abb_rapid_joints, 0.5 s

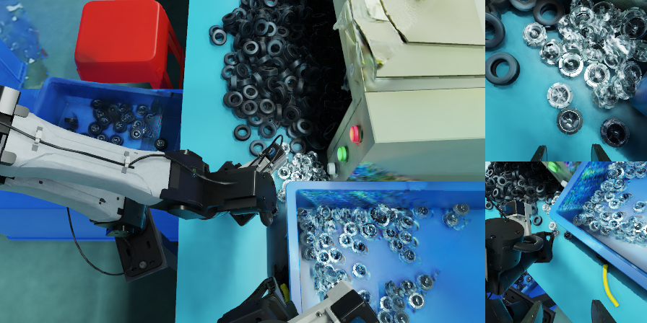R joints 50 60 67 -53 0 41, 189 -6 270, 45 53 -72, 28 -85 -45, 39. L joints -23 65 26 -24 -22 -36, 249 196 58, 54 19 -82, 32 -95 -1, 35. Camera 142 -8 744, 14 36 -92, 93 -37 0
T_ROB_R: MoveAbsJ [50.4,60.5,66.9,-52.7,0.4,40.7], vmax, fine, tool0;
T_ROB_R: g_MoveTo 38.5;
T_ROB_L: MoveAbsJ [-22.8,65.1,26.3,-23.9,-22.4,-35.5], vmax, fine, tool0;
T_ROB_L: g_MoveTo 34.7;

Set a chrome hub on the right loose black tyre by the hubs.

T_ROB_R: g_MoveTo 39.5;
T_ROB_L: MoveAbsJ [-21.2,69.7,24.0,-16.1,-21.5,-34.0], vmax, fine, tool0;
T_ROB_L: g_MoveTo 33.7;
